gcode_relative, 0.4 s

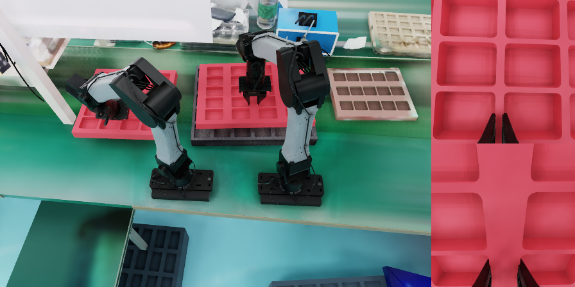R 277 -53 90, -4 -1 -100, 5 -100 1, 28. L 211 394 92, 49 0 -87, 0 -100 0, 9. Camera -411 0 899, 53 7 -84, 7 -100 -4

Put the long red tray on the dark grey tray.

T1 G91 G1 X0.1 Y-1.0 Z-0.1 A0.1 B-0.1 C-0.1 S16.9
T2 G91 G1 X0.0 Y0.0 Z0.0 A0.0 B0.0 C0.0 S0.0
